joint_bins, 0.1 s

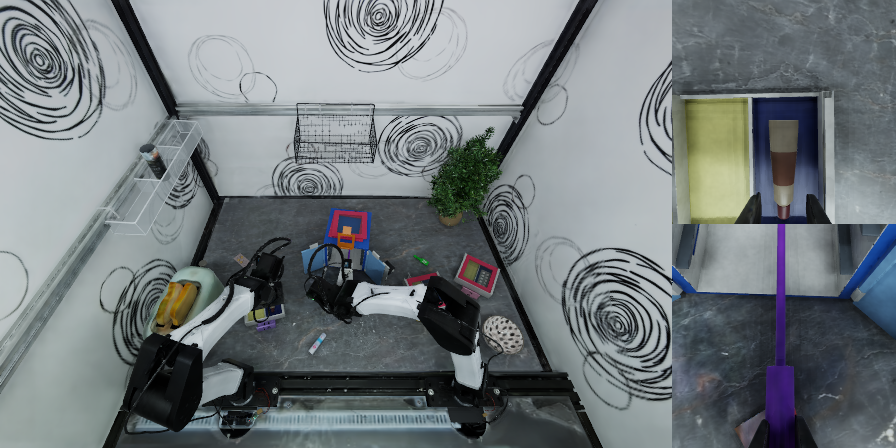R joints 62 116 76 -35 36 64, 285 18 47, 63 -9 -77, -13 -99 1, 16. L joints -18 72 40 -40 -10 -30, 254 262 63, 32 10 -94, 26 -97 -1, 25. Camera -126 52 888, 64 0 -77, 0 -100 1

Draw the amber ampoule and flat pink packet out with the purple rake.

128 128 128 129 128 127 0 128 128 128 128 128 128 66
